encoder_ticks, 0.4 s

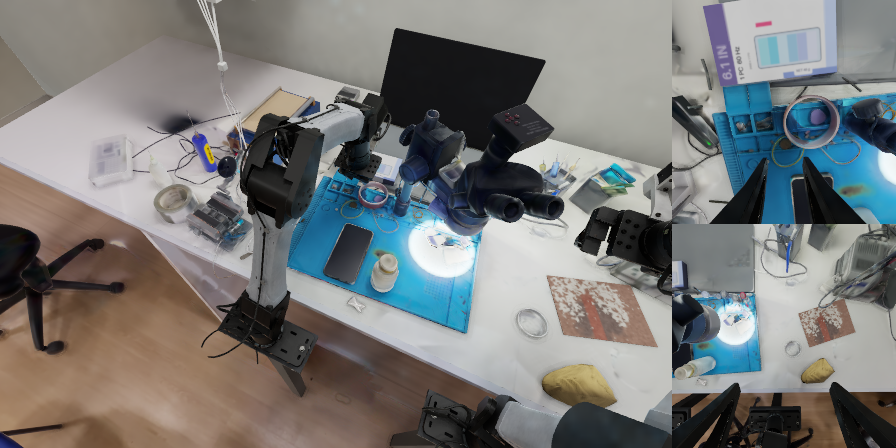R joints -13 77 98 -85 -6 -11, 272 -275 314, 45 0 -89, -2 -100 -1, 95. L joints -4 113 91 -53 -1 -2, 436 198 108, 27 1 -96, -4 -100 -2, 38. Camera -127 16 719, 53 23 -81, 42 -91 1
1899,2925,3159,1084,1980,1925,95,1998,3330,3088,1443,2032,2024,38

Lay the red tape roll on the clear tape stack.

1899,2925,3159,1084,1980,1925,95,2001,3349,3114,1435,2033,2031,38
